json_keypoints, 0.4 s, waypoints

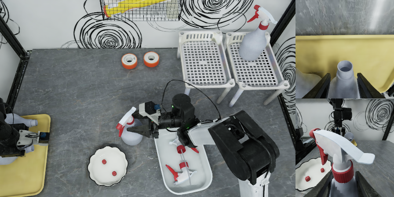R 325 51 125, -5 100 -8, 100 5 -2, 45. L 265 424 59, 0 2 -100, -100 -9 0, 51. Camera 6 1 845, 50 -1 -87, -2 -100 0
{"right": {"points": [331.1, -68.9, 135.1, 292.5, 48.9, 125.9, 357.8, 52.1, 124.9]}, "left": {"points": [265.6, 422.1, 178.9, 229.8, 420.9, 59.0, 300.6, 427.4, 58.9]}}

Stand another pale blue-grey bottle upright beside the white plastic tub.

{"right": {"points": [330.4, -68.3, 133.5, 297.8, 49.8, 124.4, 351.0, 52.4, 123.1]}, "left": {"points": [263.3, 422.7, 173.8, 228.3, 421.9, 53.8, 297.9, 428.1, 53.8]}}
